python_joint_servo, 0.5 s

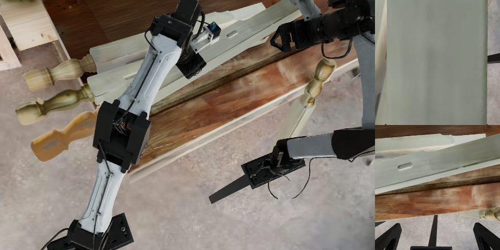R joints -12 76 97 -84 -7 -10, 272 -336 311, 48 2 -88, 0 -100 -2, 95. L joints -45 131 132 -67 17 28, 346 -112 172, 8 -48 -87, -97 -22 3, 58. Camera -47 214 896, 28 -30 -91, -39 -90 18
right.servo_j([-0.213, 1.323, 1.695, -1.464, -0.120, -0.180])
right.gripper.move(0.095)
left.servo_j([-0.780, 2.287, 2.308, -1.165, 0.292, 0.491])
left.gripper.move(0.058)

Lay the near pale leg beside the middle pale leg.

left.servo_j([-0.802, 2.420, 2.132, -0.974, 0.247, 0.624])
left.gripper.move(0.018)
